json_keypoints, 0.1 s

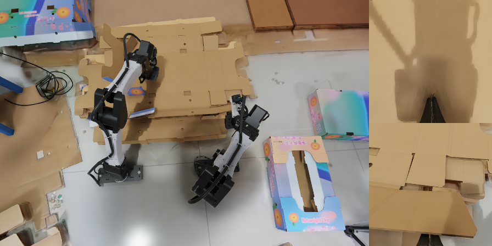R 219 -292 136, 71 15 -69, 15 -99 -5, 0. L 465 62 114, 34 -14 -93, -34 -94 1, 0. Camera -151 -29 1017, 36 -6 -93, -8 -100 3
{"right": {"points": [133.9, -309.9, 218.7, 217.8, -282.5, 136.8, 220.8, -302.2, 135.7]}, "left": {"points": [423.4, 78.1, 225.0, 461.4, 52.3, 113.7, 468.3, 71.1, 113.5]}}

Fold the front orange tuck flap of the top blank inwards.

{"right": {"points": [165.7, -300.6, 252.1, 248.9, -273.7, 169.3, 250.9, -293.5, 167.3]}, "left": {"points": [423.3, 76.7, 220.2, 459.7, 53.2, 107.8, 466.5, 72.1, 107.9]}}
